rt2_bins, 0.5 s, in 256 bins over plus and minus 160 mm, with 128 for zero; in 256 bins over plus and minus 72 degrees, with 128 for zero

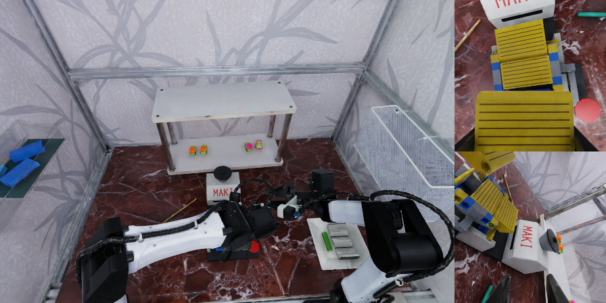R 318 -141 143, 27 94 -22, 57 4 82, 33. L 202 4 142, 47 7 -88, -12 -98 -14, 76. Camera -116 22 828, 70 -4 -72, -6 -100 0

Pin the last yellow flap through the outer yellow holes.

0 144 86 86 114 184 101 176 126 122 123 129 129 130 69
